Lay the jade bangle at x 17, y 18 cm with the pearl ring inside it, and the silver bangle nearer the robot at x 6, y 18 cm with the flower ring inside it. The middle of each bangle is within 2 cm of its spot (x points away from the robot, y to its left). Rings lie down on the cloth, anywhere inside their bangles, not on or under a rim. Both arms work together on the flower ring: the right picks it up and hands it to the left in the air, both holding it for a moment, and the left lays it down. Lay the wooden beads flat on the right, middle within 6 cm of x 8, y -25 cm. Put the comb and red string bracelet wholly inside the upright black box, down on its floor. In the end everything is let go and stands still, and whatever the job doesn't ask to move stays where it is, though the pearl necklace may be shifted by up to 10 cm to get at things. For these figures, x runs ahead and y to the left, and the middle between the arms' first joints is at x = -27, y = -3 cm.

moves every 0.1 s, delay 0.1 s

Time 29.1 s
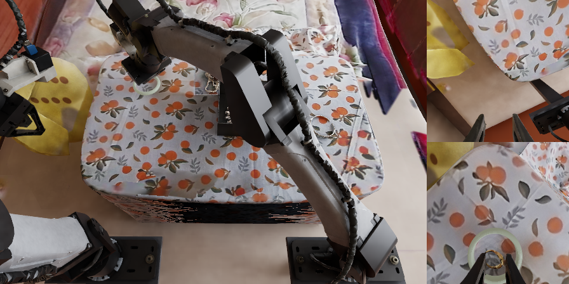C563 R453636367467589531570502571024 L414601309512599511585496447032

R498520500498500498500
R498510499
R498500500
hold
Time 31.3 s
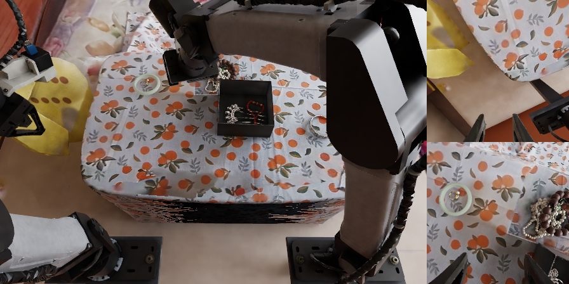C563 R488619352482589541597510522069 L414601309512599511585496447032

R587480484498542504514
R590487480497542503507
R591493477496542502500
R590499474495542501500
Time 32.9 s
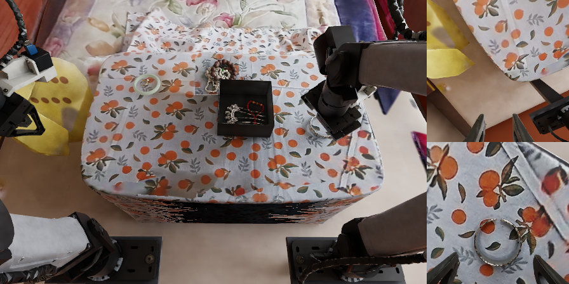C563 R564635332517596520548510413082 L414601309512599511585496447032

R507500498
R507500495
R507501493
R506500493
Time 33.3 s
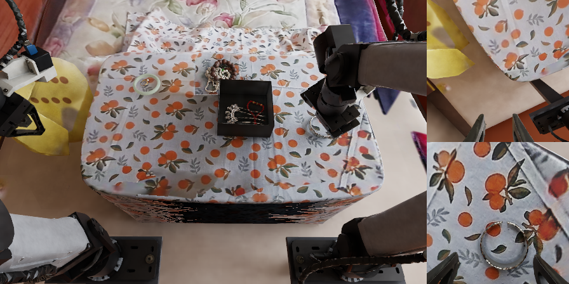C563 R564635333517596522548511413082 L414601309512599511585496447032

R505499495
R504497498
R503496499
R502497499
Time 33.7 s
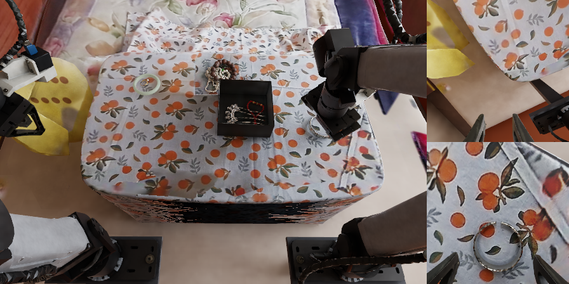C563 R564636332519596521548509413082 L414601309512599511585496447032

R502497499
hold
hold
hold
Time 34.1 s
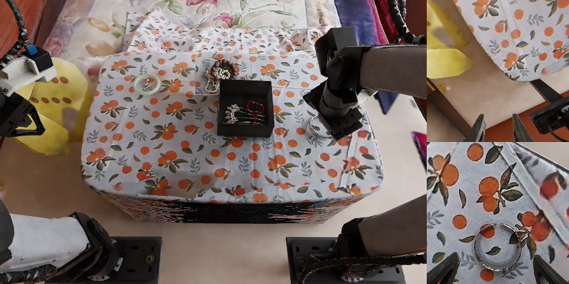C563 R565635332520596522547510412082 L414601309512599511585496447032

hold
R499509502495497500500
R499518505491496499500
R499523503490496499500
R499523501490496499500
R498513501494497500500
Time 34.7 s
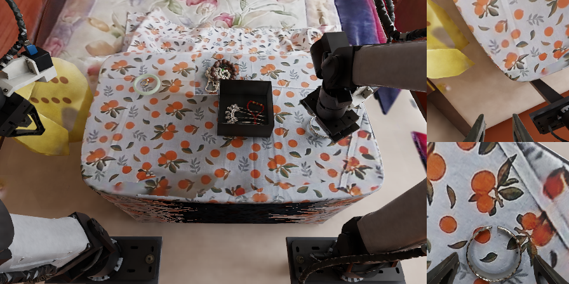C563 R565640331521597513549502413082 L414601309512599511585496447032

R498507503497498500500
R498503505
R498502505
R498502505
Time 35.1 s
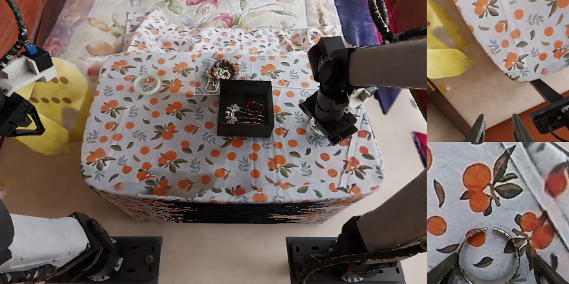C563 R565642330521597512549500413082 L414601309512599511585496447032

R498502505
R498502504499498500475
R498502502499499500475
R499501501500499501487
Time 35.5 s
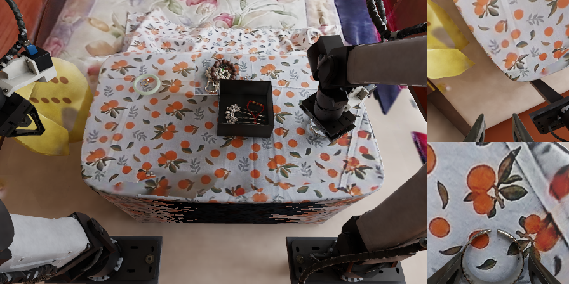C563 R565642332521597511550500413065 L414601309512599511585496447032

R499501500500500501494
R499502500500500501494
R499501500500500501494
R499480499509500501504
R499457500518500502500
R490440500524496503500
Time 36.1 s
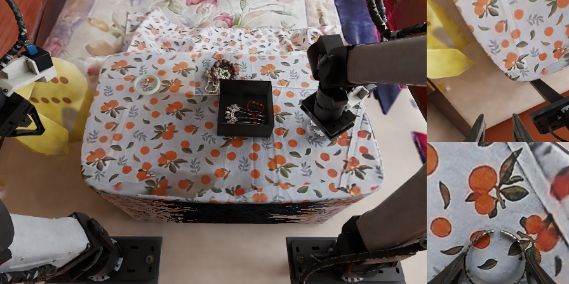C563 R565639331520597515550503413065 L414601309512599511585496447032

R482431504527492503500
R456451504516480501500
R435474500505469497500
R422487500498462494500
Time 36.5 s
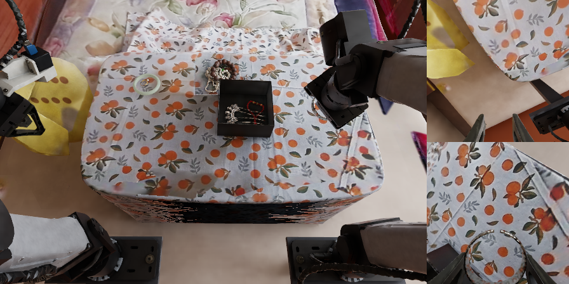C563 R553621333512591539564523427065 L414601309512599511585496447032

R420485504498461494500
R421484508499461494500
R419487508499461494500
R418494506499460494500
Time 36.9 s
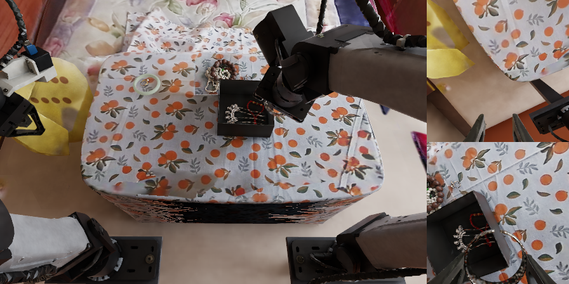C563 R527618334501592539591515461065 L414601309512599511585496447032

R417498505498459494500
R417502504498458495500
R416505505499457495500
R415508504499457496500
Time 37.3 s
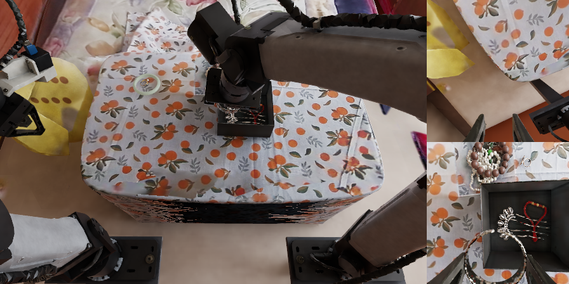C563 R501620335492594534600508502065 L414601309512599511585496447032

R414510503498456496500
R413511503498456496500
R414512502498455496500
R417515499497455495500
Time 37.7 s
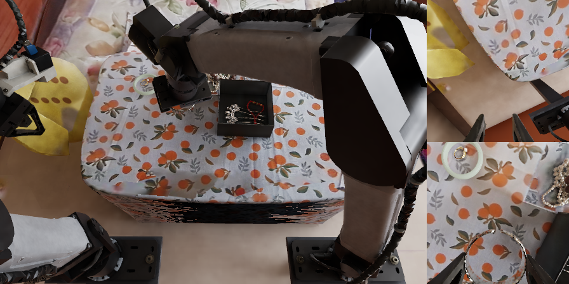C563 R474625338484595527590503544065 L414601309512599511585496447032

R420518497497454495500
R446523494497467496500
R472528491497479497500
R495520490497490497500
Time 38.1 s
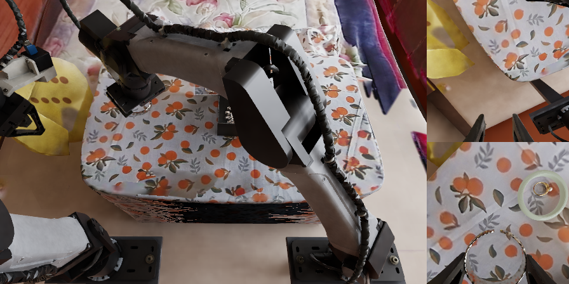C563 R454633339480596518569501573065 L414601309512599511585496447032

R497509494498495500500
R498503497499497501500
R498503497
R498503497
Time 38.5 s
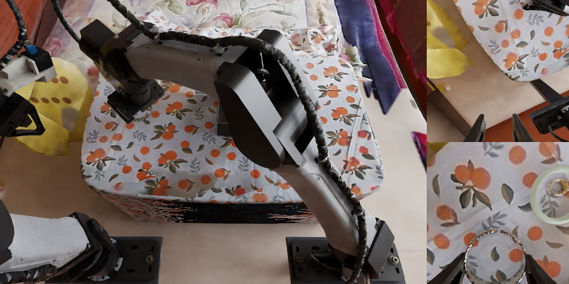C563 R454634339481597518566499575065 L414601309512599511585496447032

R498502497
R497501498
R496499500
R496498501
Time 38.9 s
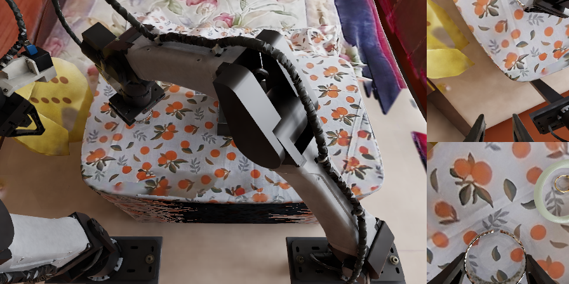C563 R454636338481597516565501576065 L414601309512599511585496447032

R497497501
R499498500
hold
hold
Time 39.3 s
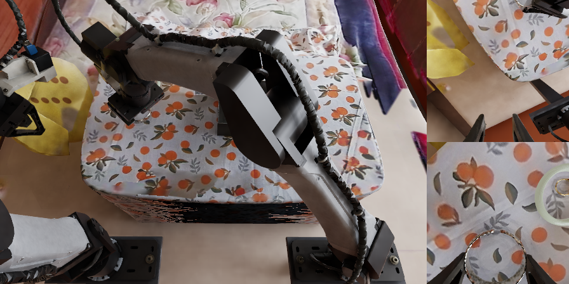C563 R454636338480597516565501576065 L414601309512599511585496447032

R500497500
R499497500
R499497500
R498505502499500499500
R496513503
R497518502498500498500
R500524500497500496500
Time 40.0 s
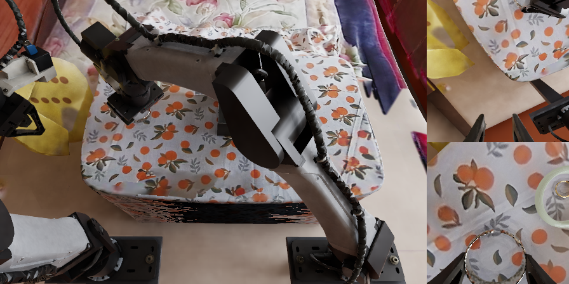C563 R453637338480597516565501576065 L414601309512599511585496447032

R501520499498501497500
R500513500
R500506500
R500506500
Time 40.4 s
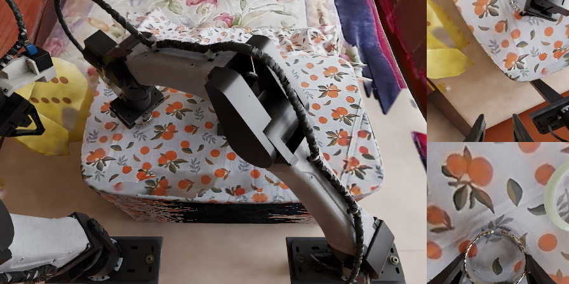C563 R453640338481597515565501576065 L414601309512599511585496447032

R500506500
R500506500
R500506500499500499514
R500506500499500499512
R500485500501500502507
R500462500504500505500
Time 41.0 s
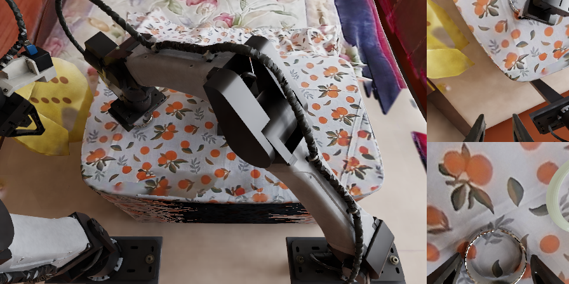C563 R453642338482597514565501576076 L414601309512599511585496447032

R500442500506500509500
R499424500508500511500
R512424512508502512500
R527436523507504509500
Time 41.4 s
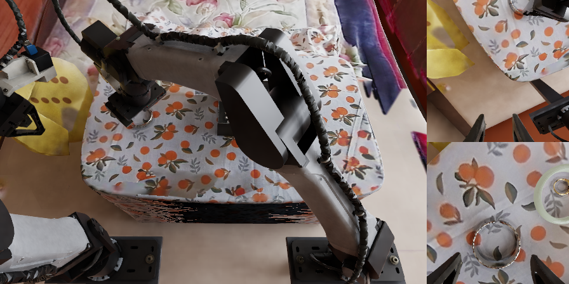C563 R453628338475595519565502576076 L414601309512599511585496447032

R548462533504506505488
R563481545502508501488
R569490548501508500481
R565488546502506501487
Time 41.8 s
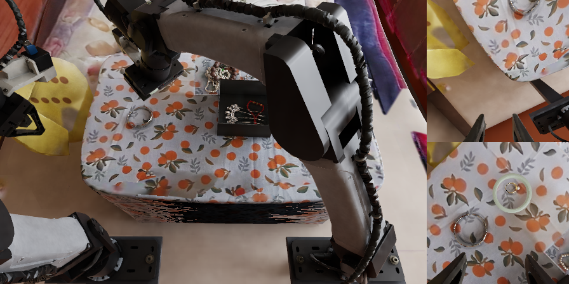C563 R470624350477595522573502569059 L414601309512599511585496447032

R560486542503504502481
R557485542503503502487
R556492542503504502481
R557500541503504502487
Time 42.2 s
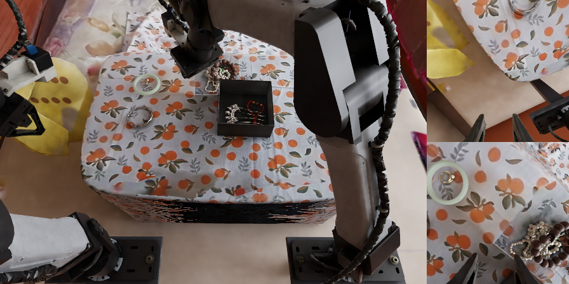C563 R491625364480595523579502562035 L414601309512599511585496447032

R555512540503504501493
R553525538501504500500
R541529529
R530529520499501499500
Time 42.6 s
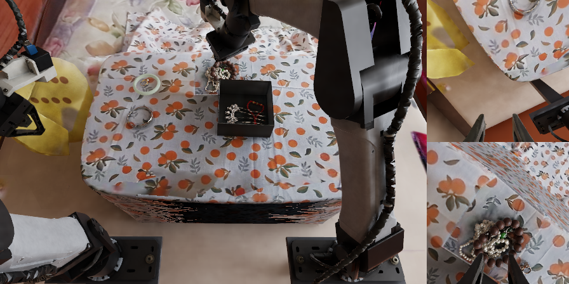C563 R509630377482595526584501555028 L414601309512599511585496447032

R514514511
R503501506502498501500
R499497503502498502500
R500497502
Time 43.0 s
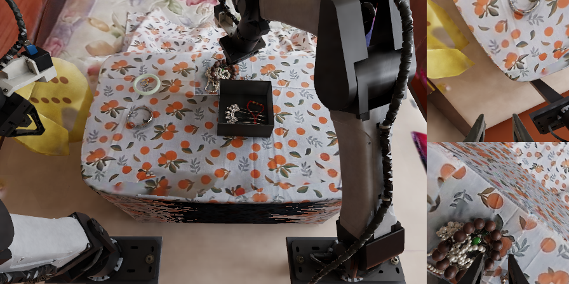C563 R513635380483595526584501554028 L414601309512599511585496447032

R500498501
hold
hold
R501499499
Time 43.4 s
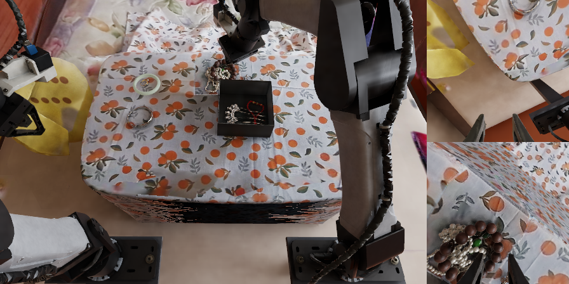C563 R512634380481595527584501555028 L414601309512599511585496447032

R501499498
R501498499
R501497500
R501495501
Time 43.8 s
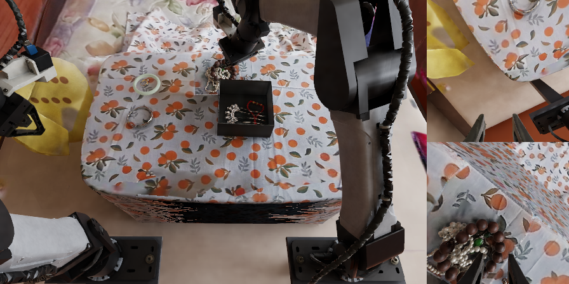C563 R512635379481595526583502555028 L414601309512599511585496447032

R501495501
R501503506501496498500
R501511511502491496500
R502517509500492496500
R503525504497495496500
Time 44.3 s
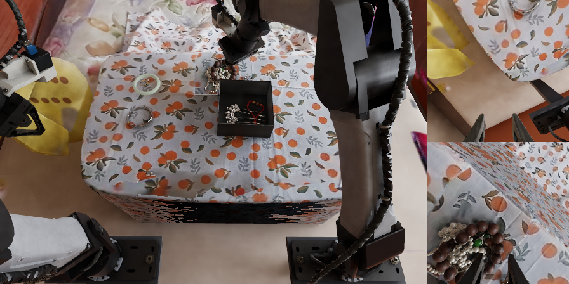C563 R512635381481594527580499560028 L414601309512599511585496447032

R503524499496498497500
R502518499497499498500
R502511500
R502510500
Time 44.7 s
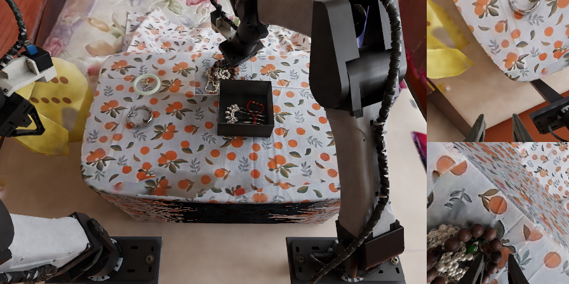C563 R512639381482595525579499562028 L414601309512599511585496447032

R502510500
R502510500
R501510500498500499481
R501508500498500499481
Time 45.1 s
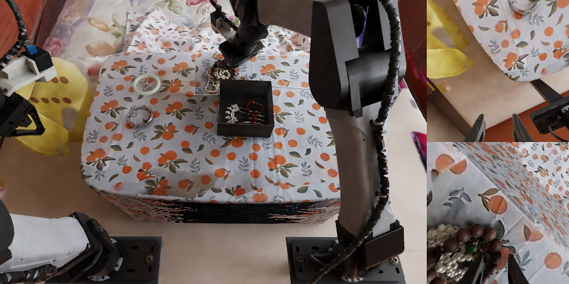C563 R513640381483596524579499562019 L414601309512599511585496447032

R500504501499500499490
R501503500
R501482499503500501500
R502462499507500502500
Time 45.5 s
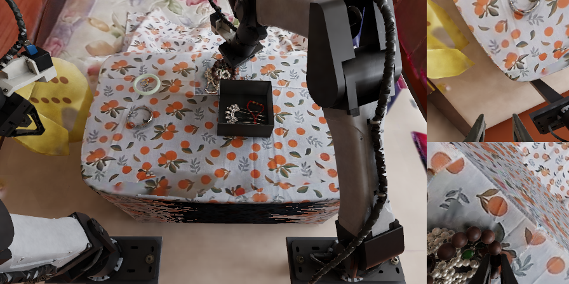C563 R512640381482596524579499562014 L414601309512599511585496447032

R511444493508501501504
R519425490510502501500
R534416483510503498500
R547420476507504496500
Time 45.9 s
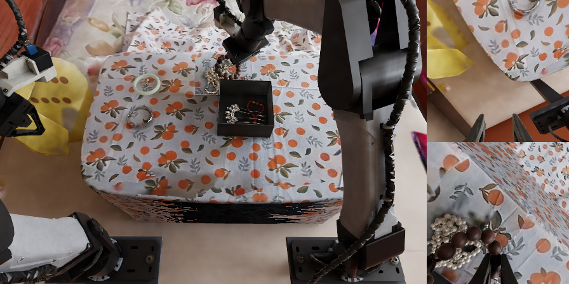C563 R517628379482594529579496561014 L414601309512599511585496447032

R559441465503504492500
R566461458500505490500
R567490454498504489500
R565507455498504489500
